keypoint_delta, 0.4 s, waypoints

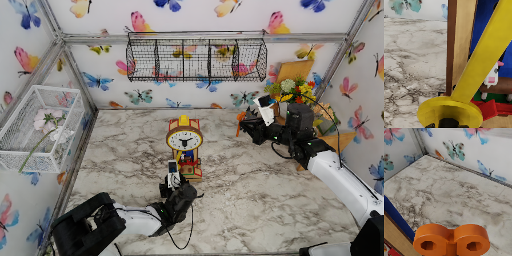R 174 578 511, -73 32 61, 68 23 69, 7. L -67 748 427, -10 25 96, 99 -2 11, 17. Camera 867, 0 76 65, 100 0 0

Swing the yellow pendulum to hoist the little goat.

R500500500505502505495498495 L496504499494501499503500500
